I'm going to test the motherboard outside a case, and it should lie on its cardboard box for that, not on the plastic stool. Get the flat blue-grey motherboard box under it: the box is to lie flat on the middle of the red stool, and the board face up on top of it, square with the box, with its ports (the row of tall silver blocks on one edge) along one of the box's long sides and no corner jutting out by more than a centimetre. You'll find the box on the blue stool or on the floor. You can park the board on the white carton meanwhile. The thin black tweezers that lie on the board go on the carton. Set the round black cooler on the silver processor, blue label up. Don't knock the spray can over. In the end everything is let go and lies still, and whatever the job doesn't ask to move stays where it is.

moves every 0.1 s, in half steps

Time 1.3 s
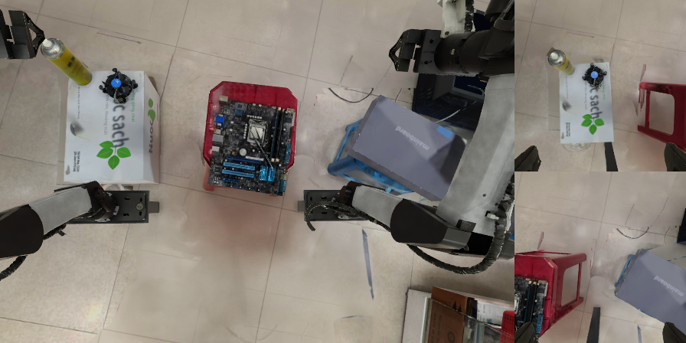C582 R581630320499589545600503498093 L406627323501586551600499499093

L527514494496518507494
L554528488494534513494
L588544481489558520488
L604548473489570526491
L609550470491578528487
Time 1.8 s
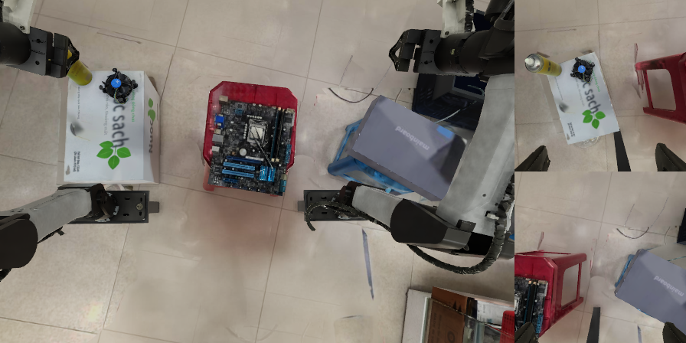C582 R581630320499589545600503498093 L421635321508590543595507468078

L609554470491580528491
L604556471493582527487
L604556471494582525491
L606560472494584525487
L608562472494584525491
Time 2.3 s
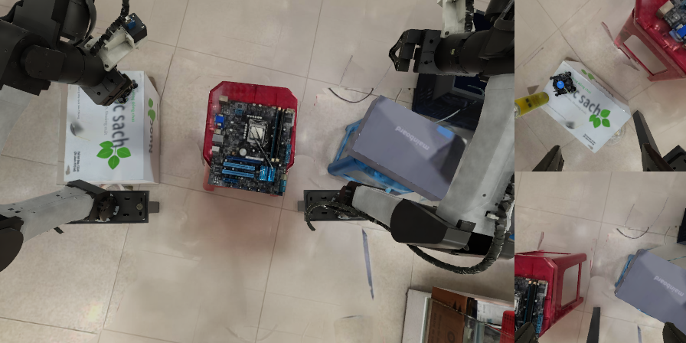C582 R581630320499589545600503498093 L444648314514595530560516422058

L609564470494584525486
L610564467494584523490
L611564465495586522487
L611568465495586522491
L613570464496588520493
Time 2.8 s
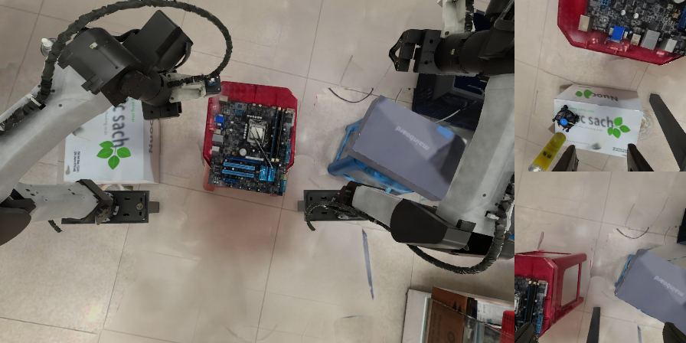C582 R581630320499589545600503498093 L468661307513598516505516401038

L613572464496588518500
L617570463499590516500
L621566464500590513500
L629562467501592509500
L631562467499592508500
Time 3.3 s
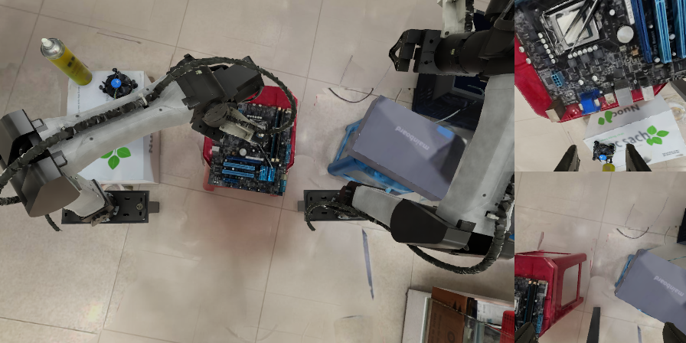C582 R581630320499589545600503498093 L492678300508599508449511415036

L630566463500594506500
L627570460500594506500
L605560461498584506500
L589548466499572504500
L552524477497546501500
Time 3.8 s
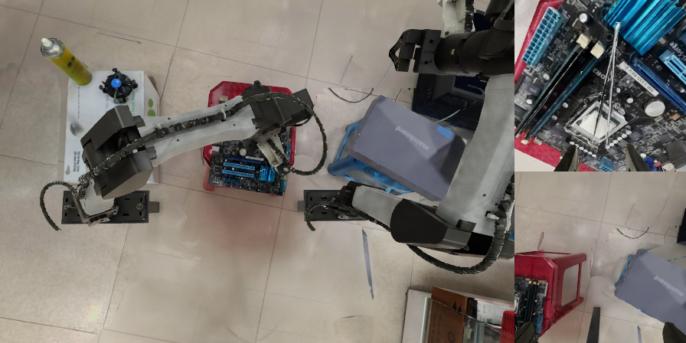C582 R581630320499589545600503498093 L514691294507600506415509449036

L522508484496528501500
L504498487495514503500
L501498490495508503500
L501498490493506502500
L497500489492504504500
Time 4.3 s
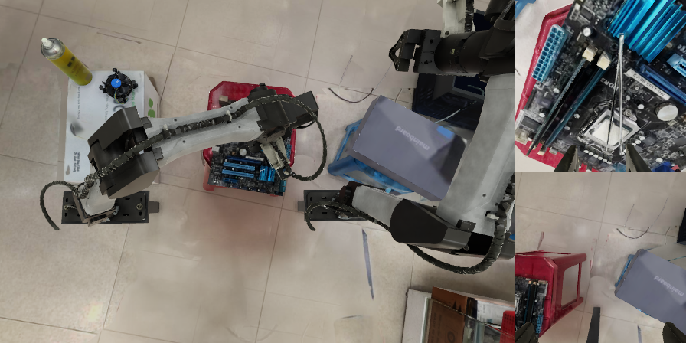C582 R581630320499589545600503498093 L517692294509599506410510459036

L496502488494502504500
L493504489494500504500
L492506491
L496504494
hold
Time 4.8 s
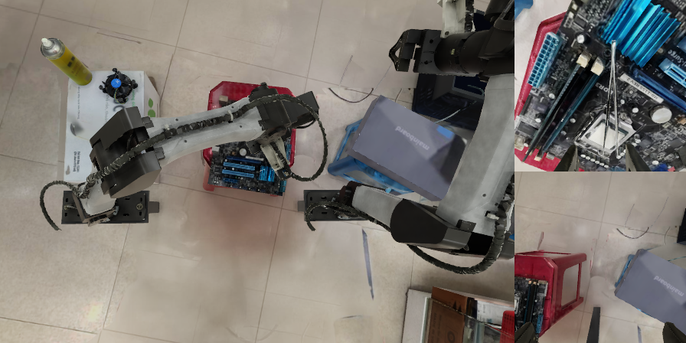C582 R581630320499589545600503498093 L517692293507600503409508459036

hold
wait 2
L498518487499498504500
L495536475498496506500
L495536477498496506500
L494528487498496506500
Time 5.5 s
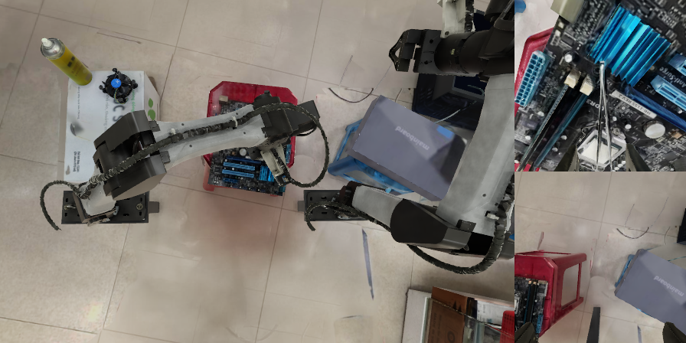C582 R581630320499589545600503498093 L516695289505600501409505460036

L496514499
L499506504
L498520506499496502500
L498534506498496506500
L497548503497498509500
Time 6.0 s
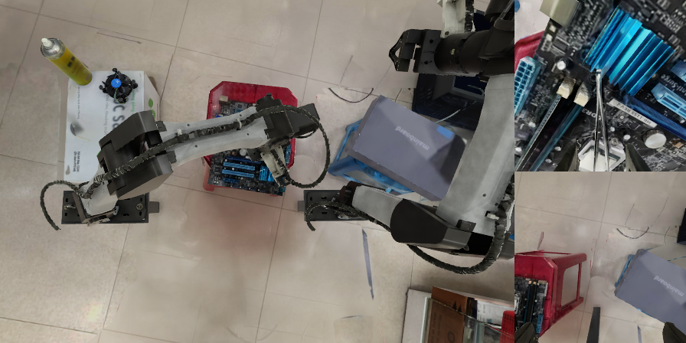C582 R581630320499589545600503498093 L516698289503600501409503459036

L497552503497498509500
L503530505
L506510508
L506500508
L506500508
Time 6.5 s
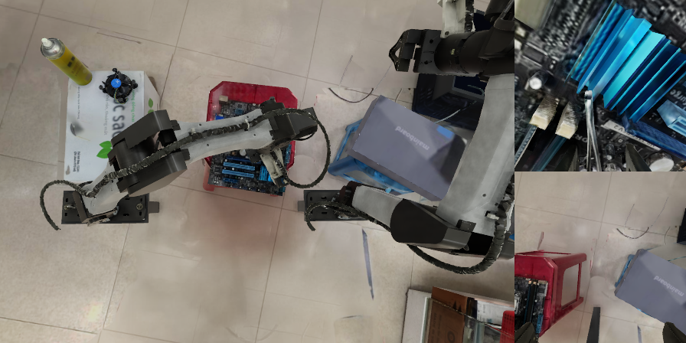C582 R581630320499589545600503498093 L515704288498600499409498459036

L504500506
L504500506
L504500506
L505500504
L503500503
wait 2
L500500500500500500464
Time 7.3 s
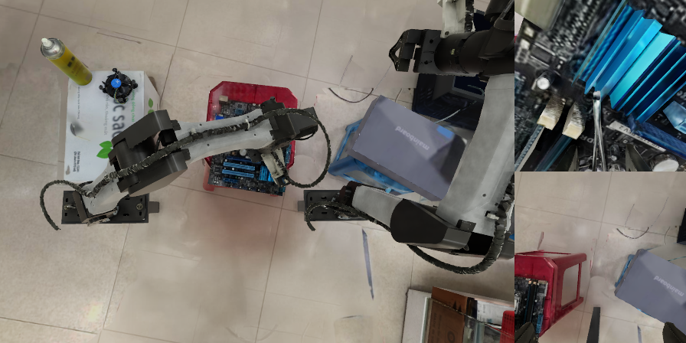C582 R581630320499589545600503498093 L516704289499600499409499458036

L500500500500500500464
L500500500500500500485
L500498500500500500490
L500500500500500500490
L498500499500500500490
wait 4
L498466493494480500490
L496432486486460498490
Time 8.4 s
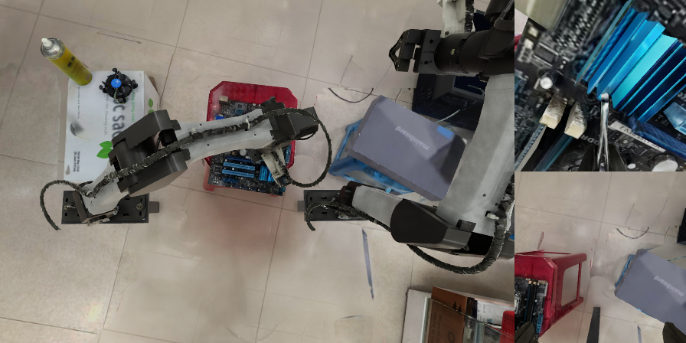C582 R582630320499589545600503498093 L516703288499600498411498455011

L472410510484436491490
L444400534482420484490
L410410550482408484490
L395426550482406484490
L394456535482408486490
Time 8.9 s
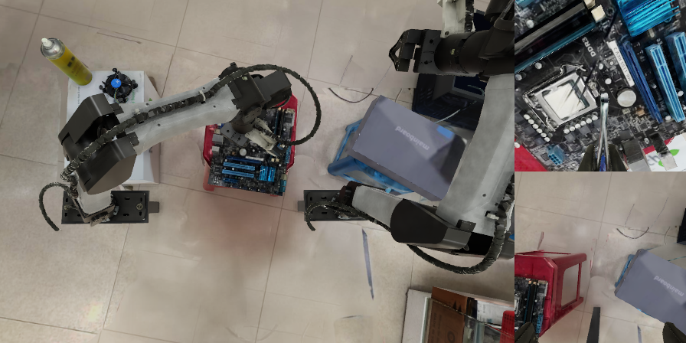C582 R582630320499589545600503498093 L504691296508599491440498420011

L400474528482410486490
L405486528484410484490
L407490533487410483490
L408498537490410484490
L411504540493410483490
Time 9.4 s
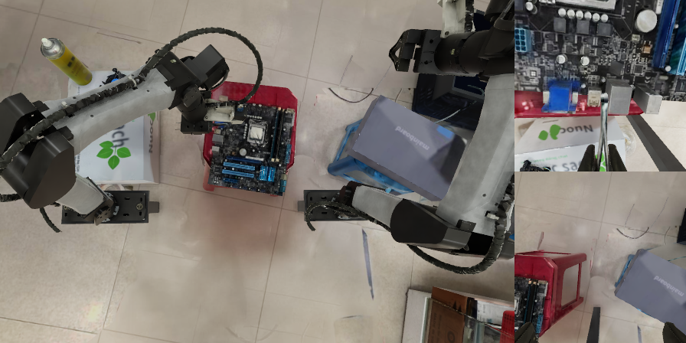C582 R582630320499589545600503498093 L478691302519598489501488401011

L411518547496408486490
L410526550500408487490
L408538556503406491490
L405544559504406493490
L403556557505406497490
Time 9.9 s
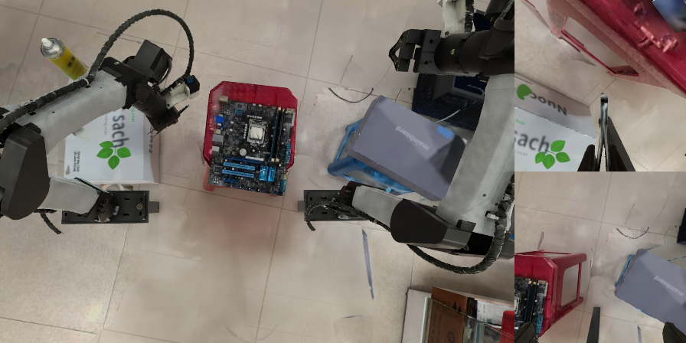C582 R582630320499589545600503498093 L458699308524597496554483417011

L400564554506406502490
L398574547504406508490
L395582539501404511490
L395588533498404512490
L394588528496404513490
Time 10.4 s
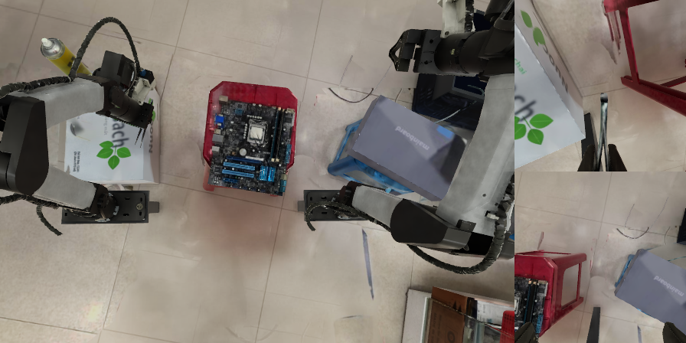C582 R582630320499589545600503498093 L437715313519598505592484465011

L395582533498404514490
L396580535499404515490
L394578535504404514490
L394578535504404514490
L389580535508406515490
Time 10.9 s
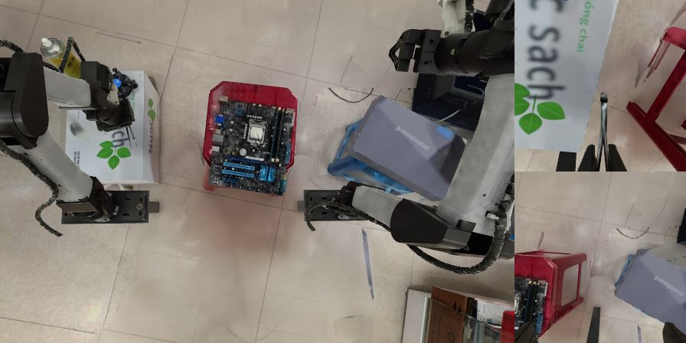C582 R582630320499589545600503498093 L417733316509599505596490527011

L388582541510408514490
L395588531506422513490
L401598514503436511490
L430590500499458510490
L454580493497476508490
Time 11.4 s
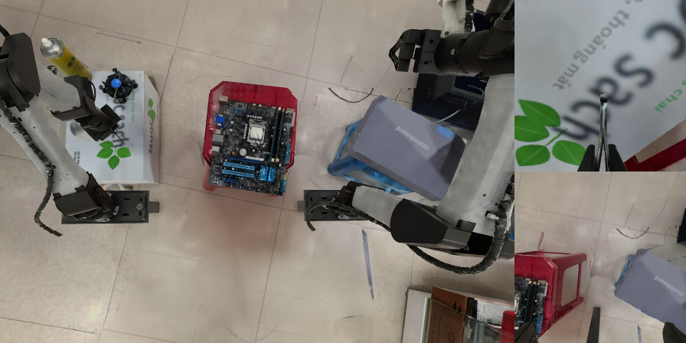C582 R582630320499589545600503498093 L399755316503600503570496571011

L478562489496490507490
L489554482492496506490
L493534483494498506490
L492516487496498507490
L489502494498498506490
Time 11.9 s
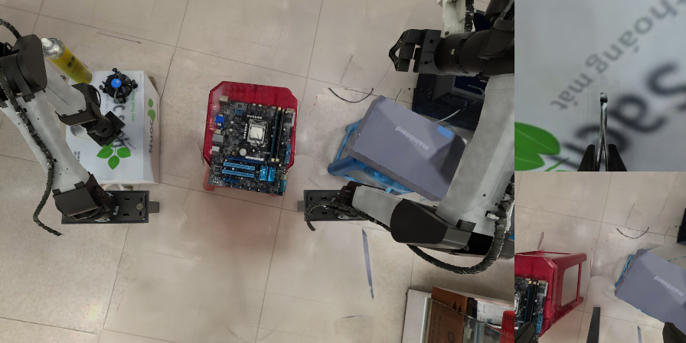C582 R582630320499589545600503498093 L399764313503600500568498573011

L488500498500500506490
L489500496498500506490
L489500496498500506490
L491500497498500506490
L491500495
L493500496
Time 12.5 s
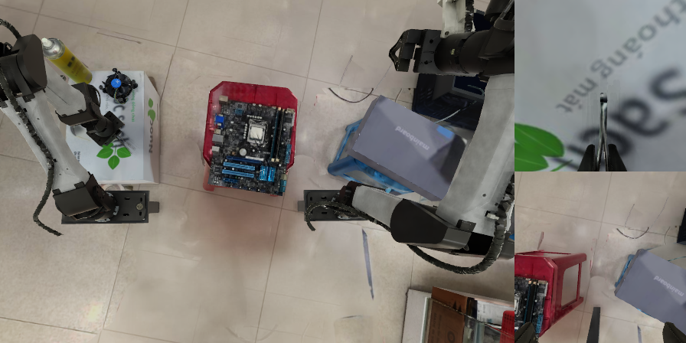C582 R582630320499589545600503498093 L398764313501600499568500573011

L497500497
hold
hold
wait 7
R509534505489510494500 L503500499500500500517
R516568508481520487500 L503500499500500500517
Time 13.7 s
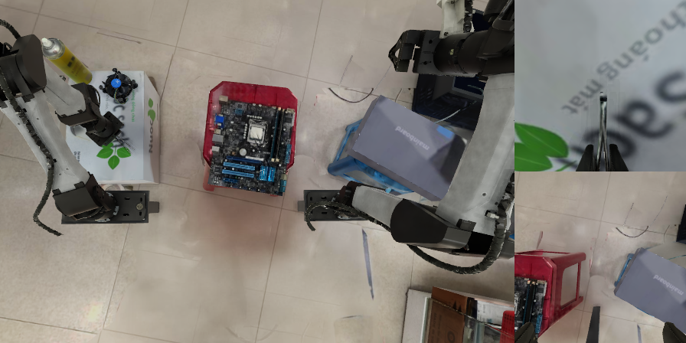C582 R582633320500590543600502496093 L397764313500600499568501573019

R529614514466532476500 L509466499500502500514
R542640520461542466500 L514432502500504500500
R553650526460548455500 L547394503501516498500
R560650524463550446500 L580374505501526498500
R560644522468548439500 L609376494499534497507
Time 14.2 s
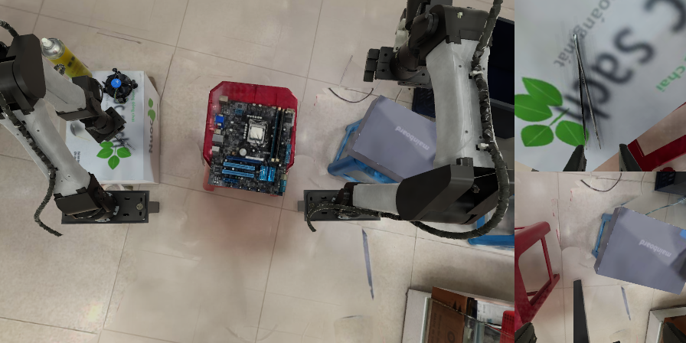C582 R586664322525596509595477480093 L405748313500600501576500565028

R560640517471544436500 L620386468492536497507
R560640516474540431500 L621392453491534497509
R560638516473536428500 L617394450491532497505
R559638519474532426500 L616392456493530496507
R558634523473528424500 L612390459494530494505
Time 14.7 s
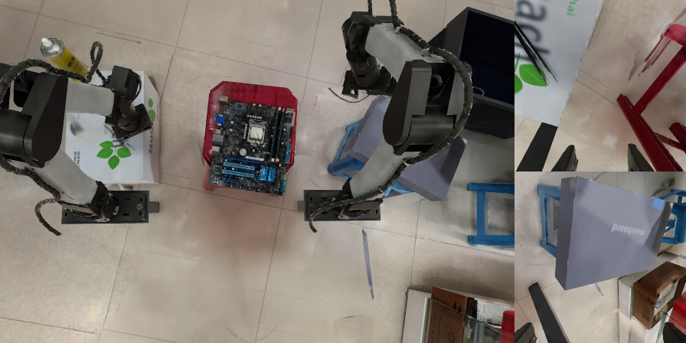C582 R595698324558577475574437475093 L431727308502600501592498539041

R554628528478518425500 L611386458496528492508
R549620531482512427500 L611382465498528493506
R544618514482504433500 L612380461501528492507
R541618503478498438500 L612382459500530494500
R533602490481496449500 L615392458501530496500
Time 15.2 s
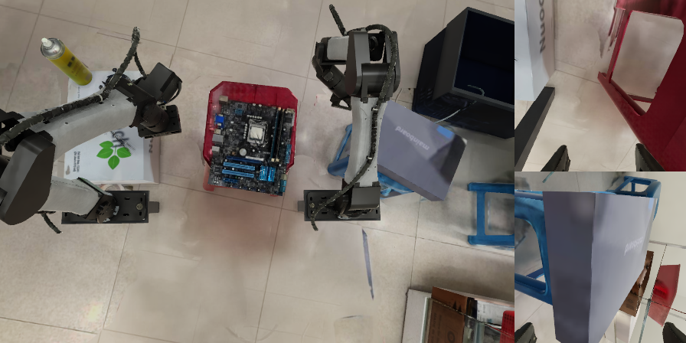C582 R601729328577550461546413480093 L453707304508600504598492516050

R525588487482494458500 L622400462503532497500
R518556489487492470500 L628412462505532497500
R513536492489492477500 L630422463509532499500
R509506492489492484500 L608460466508526503500
R506490494489494488500 L583488471507520504500
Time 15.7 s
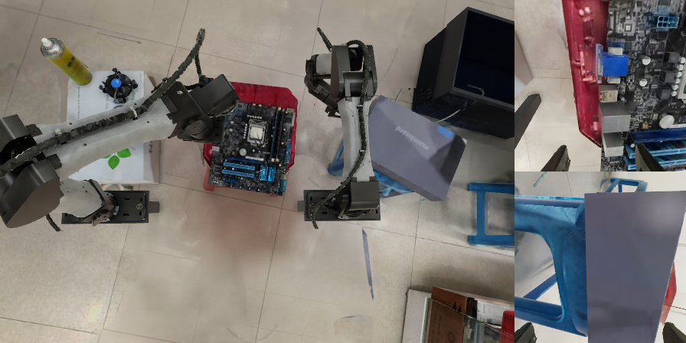C582 R605747326584536460532407482093 L483691295514599505598487486050

R504480493486494491500 L539502485504508506500
R504480493485494493500 L517498499
R503480492485494493500 L508488509504498499500
R503482491485494493500 L509484511505498497500
R503484492487494494500 L510484509505498497500
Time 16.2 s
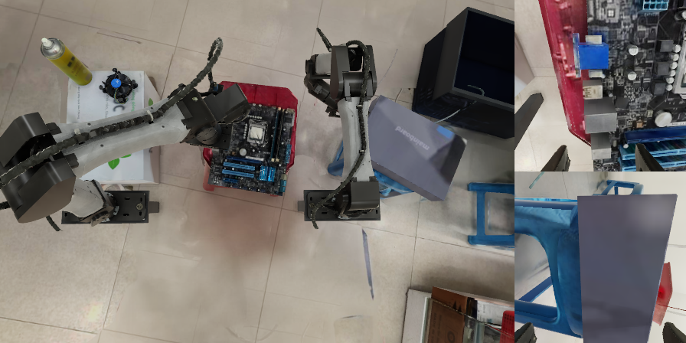C582 R605746327585534461530406484093 L486693293511599505598490484050

R503490492489496496500 L510484509505498497500
R501494492492498497500 L508488509
R500498494 L503492503
R501498498
hold
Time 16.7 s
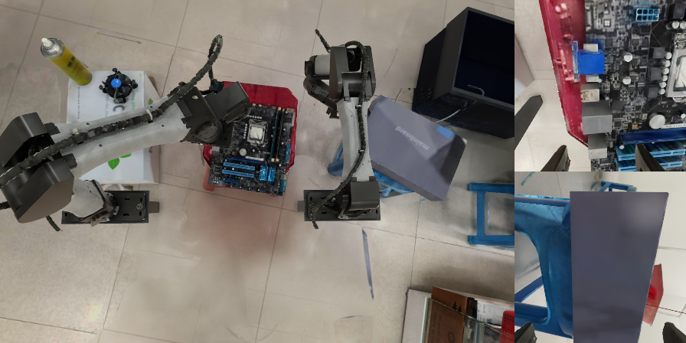C582 R605745326587531461529405489093 L486691294511599507598490484050

hold
L502496501
L502496501
L502498501
hold
R515498492501498492500 L501508504499500502500
R530494487501496484500 L499518510496500505500
R540494475500496481500 L499518508496500505500
R544496464496498482500 L497518508496500507500
